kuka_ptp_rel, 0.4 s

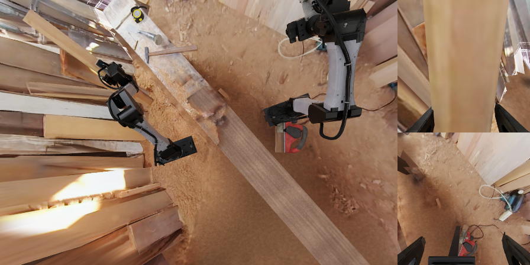R joints -13 77 98 -85 -5 -12, 270 -355 313, 47 -1 -88, 1 -100 2, 92. L joints 13 135 74 40 -30 -1, 547 527 42, 67 68 -31, 66 -73 -18, 68. Camera 3 5 1088, 5 14 -99, -34 -93 -15

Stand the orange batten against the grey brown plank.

L: PTP_REL {A1 0.24, A2 8.64, A3 4.47, A4 4.88, A5 -4.91, A6 -4.53}
L: GRIP(27.5)
